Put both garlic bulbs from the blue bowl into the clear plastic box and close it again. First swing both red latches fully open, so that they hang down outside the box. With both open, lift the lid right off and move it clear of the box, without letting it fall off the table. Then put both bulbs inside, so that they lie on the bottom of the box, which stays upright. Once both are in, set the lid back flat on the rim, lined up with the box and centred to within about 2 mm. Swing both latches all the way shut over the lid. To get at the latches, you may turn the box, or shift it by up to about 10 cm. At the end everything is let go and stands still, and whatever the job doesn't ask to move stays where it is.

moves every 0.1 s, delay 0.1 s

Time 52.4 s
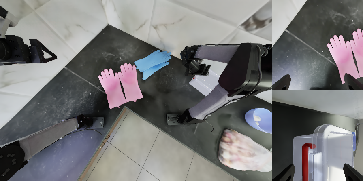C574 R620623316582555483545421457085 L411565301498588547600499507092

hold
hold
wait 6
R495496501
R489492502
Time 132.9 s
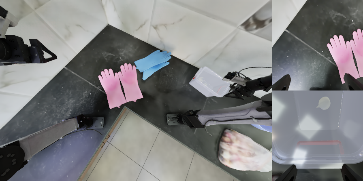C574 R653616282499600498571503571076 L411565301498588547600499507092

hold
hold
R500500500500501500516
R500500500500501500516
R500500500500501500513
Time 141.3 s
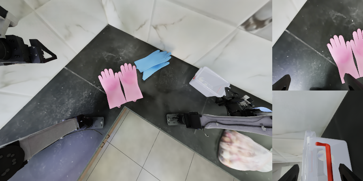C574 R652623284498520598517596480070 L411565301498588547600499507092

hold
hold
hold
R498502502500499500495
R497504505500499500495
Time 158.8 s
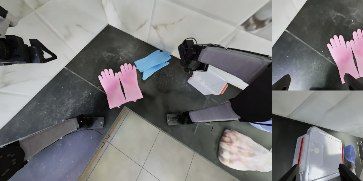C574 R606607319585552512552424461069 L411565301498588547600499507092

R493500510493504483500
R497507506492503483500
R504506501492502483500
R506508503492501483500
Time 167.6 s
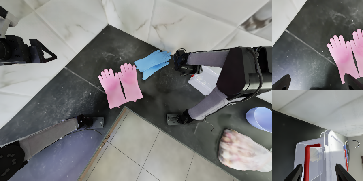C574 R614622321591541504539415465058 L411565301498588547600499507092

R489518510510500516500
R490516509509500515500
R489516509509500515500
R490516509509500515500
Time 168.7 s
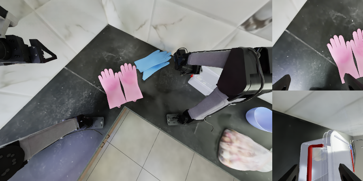C574 R614623322590544505543418462067 L411565301498588547600499507092

R491514506506499512500
R491514506506499512500
R491514506506499512500
R493515503502500507500
R495516500498501503500
R497517496494502499500
R499517495492503496500
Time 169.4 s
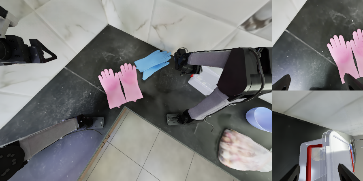C574 R614623322591542504540417462067 L411565301498588547600499507092

R498517494492503498500
R497517493491502498500
R497517493490502498500
R496517493492502500500
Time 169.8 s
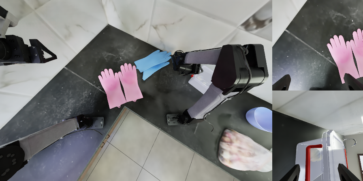C574 R616624322594533499531410469067 L411565301498588547600499507092

R496516494495502502500
R494518494498502506495
R493521494498502509495
R492523494498502510495
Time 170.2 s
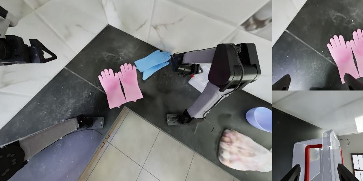C574 R616624321596529498527408472063 L411565301498588547600499507092

R492524495499502510495
R492524495499502510495
R492525495499502511495
R492525495499503511495
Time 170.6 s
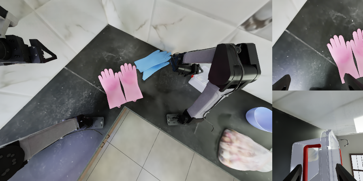C574 R616623321596528498526407473058 L411565301498588547600499507092

R492526495500503511495
R491526496500503511495
R491526496500503511495
R491526496500503511508
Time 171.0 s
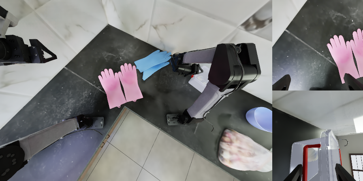C574 R616623321596528498526407473058 L411565301498588547600499507092

R492526495500503511500
R492526495500503511500
R492522497502502512500
R493517499504501512500
R491517501508500515500
R488517503511500519500
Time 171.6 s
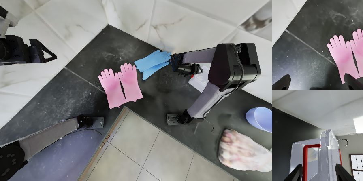C574 R616623320596528498527407473058 L411565301498588547600499507092

R486517505514500522500
R486516508516500524500
R487516508514500521500
R489517508511500517500
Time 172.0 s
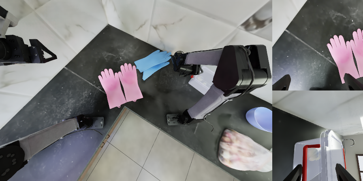C574 R615623320593537501535413467059 L411565301498588547600499507092

R490517507508500514500
R490517506507500513500
R490517506507500513500
R490517506507500513500
R490517506507500513500
R490517506507500513500
R490517506507500513500
R490517506507500513500
R490517506507500513500
R490517506507500513500
R490517506507500513500
R490517506507500513500
R490517506507500513500
R492518503505499511500
R493518499503497509500
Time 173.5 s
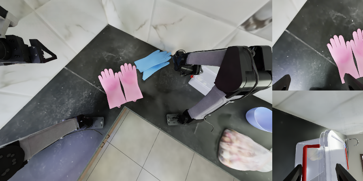C574 R615623320592538501536413466059 L411565301498588547600499507092

R491517501508497514500
R489516503513498519500
R488514506517499524500
R487512509519499527500
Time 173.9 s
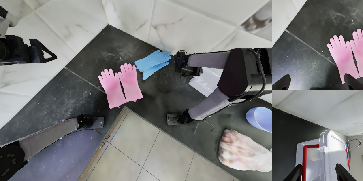C574 R615622319591542505540416463059 L411565301498588547600499507092

R487511510521499528500
R486509512522499528500
R486508511523499527500
R487507510522499526500
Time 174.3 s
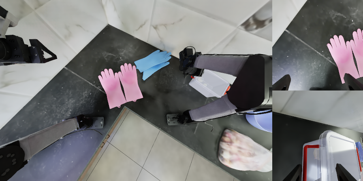C574 R615620319582556511553432450059 L411565301498588547600499507092

R488507508521499526500
R489507506520498525500
R489508506515498520506
R489511506510497515500
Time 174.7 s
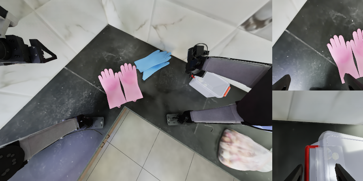C574 R615618319572566521562452438056 L411565301498588547600499507092

R489512506506497511500
R489512505505497510506
R488513505504497510500
R488513504504497510500
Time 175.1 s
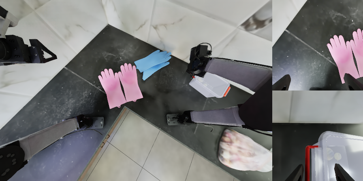C574 R615618319572566523563454437053 L411565301498588547600499507092

R489513504503497509506
R489513504503497509500
R489513503503497509500
R489514503502497509500
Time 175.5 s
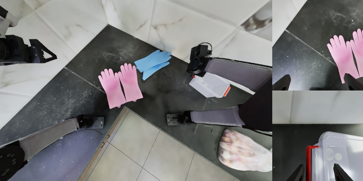C574 R615618320572566523563454437052 L411565301498588547600499507092

R489514503502497509500
R492514498500496507505
R495514494497494505500
R495514492496494504500
R496513491498495507505
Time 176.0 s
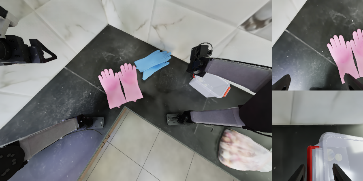C574 R615618320572565525563455436048 L411565301498588547600499507092

R496512490501495510500
R497511489503496513505
R495511490504496514505
R493511493505495515500
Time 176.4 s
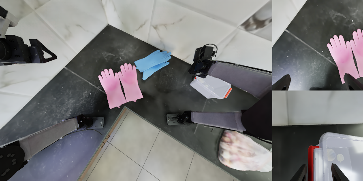C574 R617617318568567528564462434042 L411565301498588547600499507092

R492511494507495516505
R492511494508495517500
R491512495508495518505
R489513496508495517505
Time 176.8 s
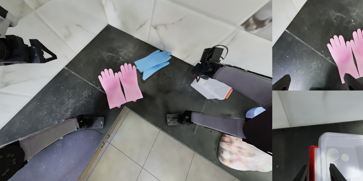C574 R618616316561571535568477430037 L411565301498588547600499507092

R488513496508495517500
R488514497505495513505
R487515497502496511500
R487515498499496508505
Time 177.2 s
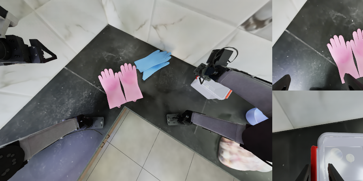C574 R619615316555573541569487429031 L411565301498588547600499507092

R486516498499496508505
R486515498499495508500
R486515498499495508505
R486516498499495508500
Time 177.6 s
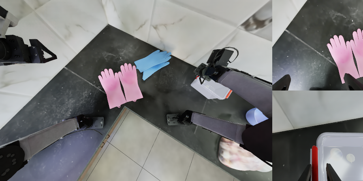C574 R619615316555573541569487429025 L411565301498588547600499507092

R486515498499495508505
R486516498499495508500
R486516497498495507500
R486516497498495507500
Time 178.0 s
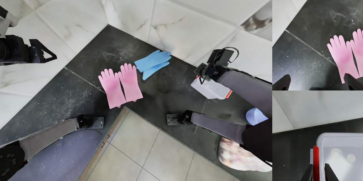C574 R619615316555573541569488429021 L411565301498588547600499507092

R487516497498495507500
R487516497498495507500
R487516497498495507500
R487516497498495507500
R487516497498496507500
R487516497498495507500
R487516497498496507500
R487516497498496507500
R487516497498495507500
R487516497498495507500
R493506499499498503514
R500495501500500500500
R500495500
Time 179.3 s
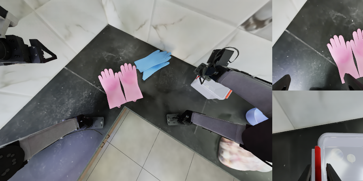C574 R619615316554573542570489429034 L411565301498588547600499507092

R499495500500500500492
R499492501500500500493
R499490502
R498485503
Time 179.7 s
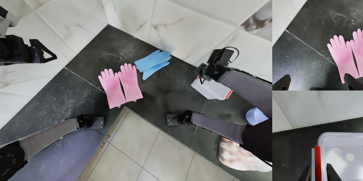C574 R619615315555574539569486429028 L411565301498588547600499507092

R498480504
R498471506503499500500
R499463508505499500500
R500449511507498499532
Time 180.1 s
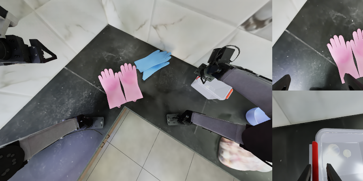C574 R619613314554577535569484429028 L411565301498588547600499507092

R499441510508498499532
R499435509508498499517
R498436506507498499500
R497453504506498499500
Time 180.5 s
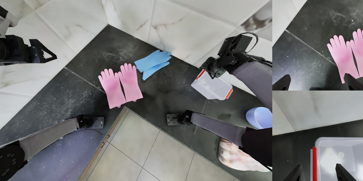C574 R619598316554575537569485429059 L411565301498588547600499507092

R497470502505499500500
R497482501504499500500
R497483504506498499500
R498480508508498499500
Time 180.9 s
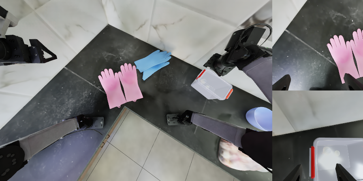C574 R619596314554577535569484429059 L411565301498588547600499507092

R499479509508498498500
R499480509508498498500
R500484508507499499500
R500491506505499499500
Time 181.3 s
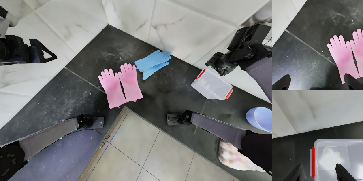C574 R619592315554575538569487429059 L411565301498588547600499507092

R500496506
R500498505
R501499503
hold
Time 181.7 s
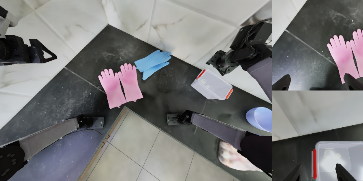C574 R619591316554574541569489429059 L411565301498588547600499507092

hold
hold
hold
R500502499
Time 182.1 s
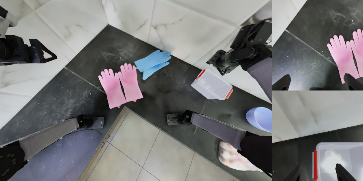C574 R619590316554573541569489429059 L411565301498588547600499507092

R500502499
R499502499
R499502499
R500502499
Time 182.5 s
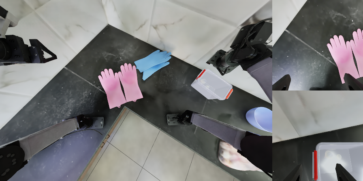C574 R619590316554573541569489429059 L411565301498588547600499507092

R500502498
R500502498
R499502499
R500502499
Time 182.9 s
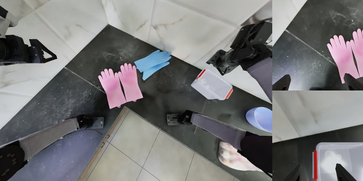C574 R619590316554573541569489429059 L411565301498588547600499507092

R500502499
R500501498
hold
hold
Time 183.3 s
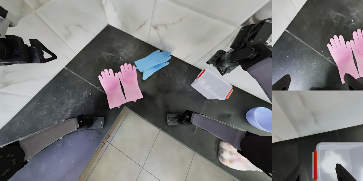C574 R619590316554573541569489429059 L411565301498588547600499507092

done
